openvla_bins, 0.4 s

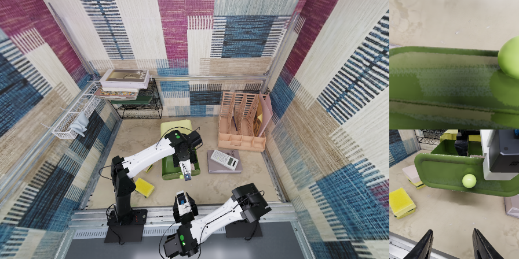R -61 322 663, -30 -46 83, 94 -26 20, 46. L -45 186 768, 8 58 81, -98 21 -5, 74. Camera 893, 0 -64 -77

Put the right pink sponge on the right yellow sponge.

128 128 128 128 128 128 131 128 128 128 128 128 128 173
